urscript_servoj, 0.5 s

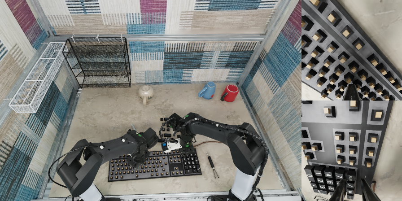R joints 39 106 72 -63 -5 -54, 225 -105 44, -16 -1 -99, 99 6 -16, 26. L joints -45 94 54 -51 0 -93, 183 120 29, -2 2 -100, 74 -67 -3, 0. Camera -117 55 899, 63 0 -78, -2 -100 -2
servoj([0.6767, 1.8494, 1.2554, -1.0968, -0.0796, -0.9494]) # right
rq_move(184) # right
servoj([-0.7933, 1.6409, 0.9422, -0.8960, -0.0079, -1.6232]) # left
rq_move(255) # left

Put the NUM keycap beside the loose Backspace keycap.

servoj([0.6762, 1.8596, 1.2259, -1.0730, -0.0822, -0.9421]) # right
rq_move(183) # right
servoj([-0.7957, 1.6663, 0.9123, -0.8161, -0.0076, -1.6167]) # left
